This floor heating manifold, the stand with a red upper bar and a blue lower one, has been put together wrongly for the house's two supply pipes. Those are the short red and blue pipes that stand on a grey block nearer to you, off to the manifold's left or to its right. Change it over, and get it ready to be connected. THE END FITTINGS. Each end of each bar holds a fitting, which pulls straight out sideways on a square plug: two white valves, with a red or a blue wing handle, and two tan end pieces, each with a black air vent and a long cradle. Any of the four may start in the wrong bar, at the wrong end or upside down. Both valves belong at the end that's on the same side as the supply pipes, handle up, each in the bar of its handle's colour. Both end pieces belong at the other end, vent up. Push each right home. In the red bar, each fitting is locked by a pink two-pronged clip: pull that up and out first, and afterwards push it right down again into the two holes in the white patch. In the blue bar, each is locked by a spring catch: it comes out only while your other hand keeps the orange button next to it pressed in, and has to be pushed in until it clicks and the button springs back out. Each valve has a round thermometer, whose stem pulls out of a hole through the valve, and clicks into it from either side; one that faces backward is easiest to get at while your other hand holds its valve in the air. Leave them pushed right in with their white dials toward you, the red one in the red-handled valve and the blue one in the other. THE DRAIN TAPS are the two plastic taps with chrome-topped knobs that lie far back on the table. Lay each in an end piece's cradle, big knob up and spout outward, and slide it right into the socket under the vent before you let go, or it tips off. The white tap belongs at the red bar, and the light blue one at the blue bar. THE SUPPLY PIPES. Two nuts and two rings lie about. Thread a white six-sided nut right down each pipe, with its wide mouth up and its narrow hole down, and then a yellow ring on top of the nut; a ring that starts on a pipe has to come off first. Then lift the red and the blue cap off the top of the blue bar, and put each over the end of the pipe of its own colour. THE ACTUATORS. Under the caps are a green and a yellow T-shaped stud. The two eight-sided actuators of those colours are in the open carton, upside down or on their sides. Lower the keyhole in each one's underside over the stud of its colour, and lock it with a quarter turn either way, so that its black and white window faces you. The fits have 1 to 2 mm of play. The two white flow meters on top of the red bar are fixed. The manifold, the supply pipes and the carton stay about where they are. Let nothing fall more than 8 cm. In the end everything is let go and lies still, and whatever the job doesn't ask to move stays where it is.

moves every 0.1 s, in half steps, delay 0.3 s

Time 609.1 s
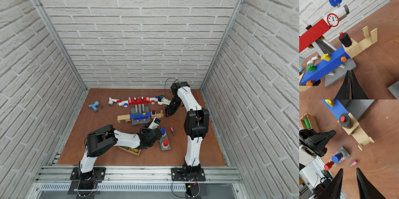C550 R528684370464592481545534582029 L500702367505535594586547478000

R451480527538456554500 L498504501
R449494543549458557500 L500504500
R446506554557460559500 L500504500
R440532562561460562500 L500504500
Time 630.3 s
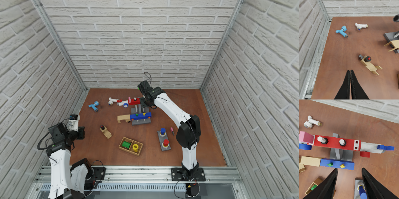C550 R499670389488587547597500523054 L390683346501564577600501499000

R540494546501506506500
R517502527
R503500517
R499494505
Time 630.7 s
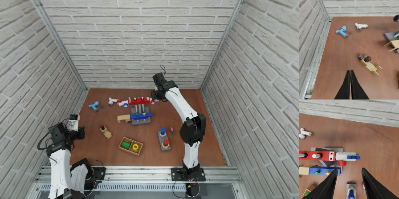C550 R513667399488586550599504516054 L390683346501564577600501499000

R500488504
R500490504
R500490504
R501492502
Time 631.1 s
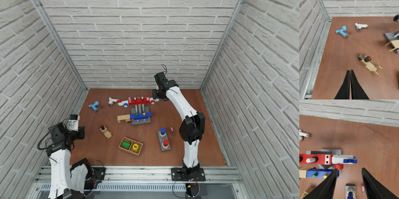C550 R513668400488586549599504516054 L390683346501564577600501499000

hold
hold
R502504499
R502504499
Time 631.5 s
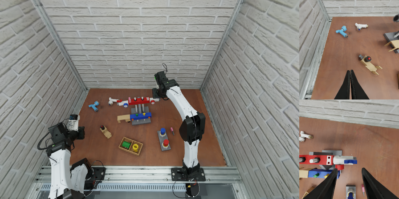C550 R513666401487585550599505516054 L390683346501564577600501499000

hold
hold
hold
hold
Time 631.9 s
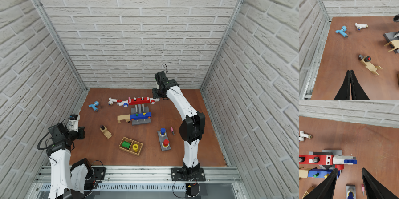C550 R513667401488586550599505516054 L390683346501564577600501499000

R498514508500502500506
R498526515500504500506
R497536525
R494544532
R495544531
R493542527
R496530516
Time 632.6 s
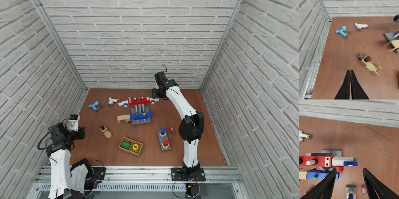C550 R513670403488586549599505516059 L390683346501564577600501499000

R500522507501502502500
R499514503
R501508502
R499504503
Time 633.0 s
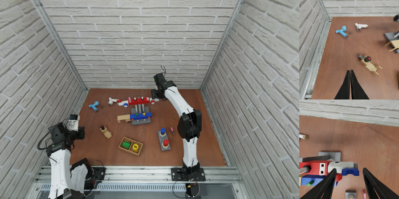C550 R512675406488587549599505515059 L390683346501564577600501499000

R499504503
R499504503
R499506503
hold
hold
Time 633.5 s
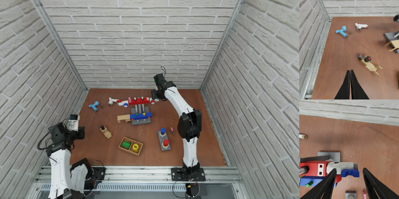C550 R513675406488587549599505515059 L390683346501564577600501499000

R500496500
R500494500
R502494499
R502494499
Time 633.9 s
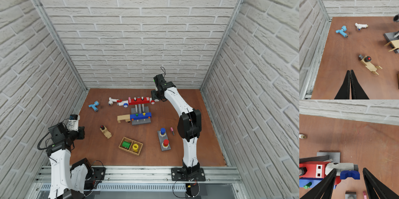C550 R512677406488587549599505515059 L390683346501564577600501499000

R501494497
R502494499500502500460
R502494499500500500460
R502494499500500500460
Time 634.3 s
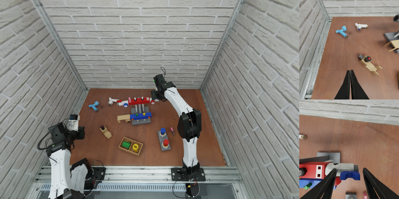C550 R512677406488587549599505515059 L390683346501564577600501499000

R499494498500500500463
R499494498500500500463
R499494498500500500463
R499494498
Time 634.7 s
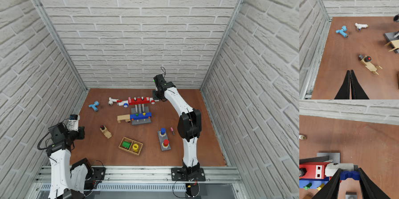C550 R513677406489587549599505514037 L390683346501564577600501499000

R499494498
R500494500
R500494500
R500494500501500497490
R502494499502500492490
R502494499503500489490
R502494499502500487490
R501496502501500490490
R498498501501498495490
R504498502
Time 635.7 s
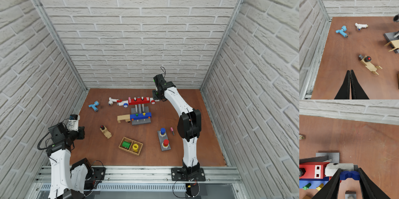C550 R513676406491587549599502513037 L390683346501564577600501499000

R509498504
R515498505
R516500504
R516500504
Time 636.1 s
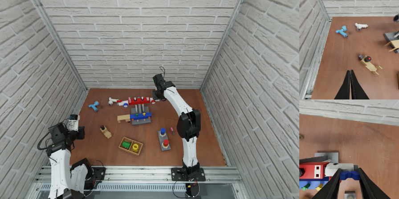C550 R513676406493587549599501513037 L390683346501564577600501499000

R511498503
R503498501
hold
hold
R514498503
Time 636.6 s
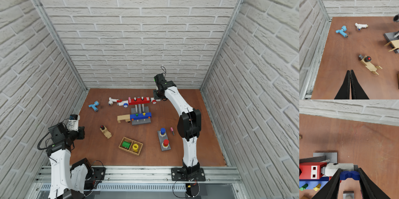C550 R515676406493587548599501513037 L390683346501564577600501499000

R526498505
R538500505
R541500506
R526500505
R508498505
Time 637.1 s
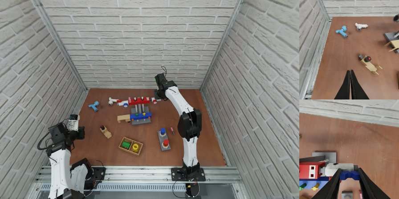C550 R518676407493587548599500514037 L390683346501564577600501499000

R495498503504496502490
R492496502505496504490
R492496502505498504490
R493496504
